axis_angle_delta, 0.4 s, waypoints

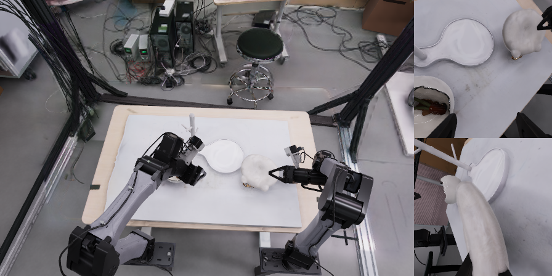R 307 -210 103, 25 87 -42, 33 -48 -81, 20. L 263 87 206, 33 -53 -78, -62 -74 25, 69. Camera -104 34 1022, 52 2 -85, 5 -100 0

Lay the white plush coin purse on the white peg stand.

right position: -1.0 4.1 3.8; rotation: 0.06 -0.86 0.50 22.8; gripper: 1.3
left position: -0.4 -2.4 1.0; rotation: -0.22 -0.24 -0.95 24.1; gripper: 7.0
